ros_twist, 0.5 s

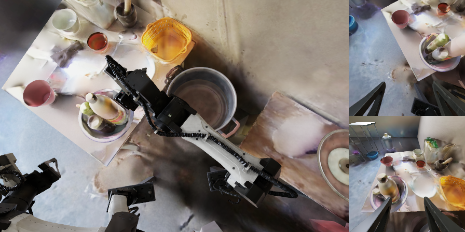R 386 123 323, 64 64 -44, 71 -70 0, 64. L 165 429 279, 60 21 -77, 35 -94 1, 94. Camera 131 -33 826, 23 1 -97, -16 -99 -5

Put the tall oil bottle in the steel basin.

right_twist: {linear: {x: 0.019, y: -0.066, z: 0.017}, angular: {x: -0.10, y: 0.10, z: -0.08}}
right_gripper: {position: 0.065}
left_twist: {linear: {x: 0.000, y: 0.000, z: 0.000}, angular: {x: 0.00, y: 0.00, z: 0.00}}
left_gripper: {position: 0.094}
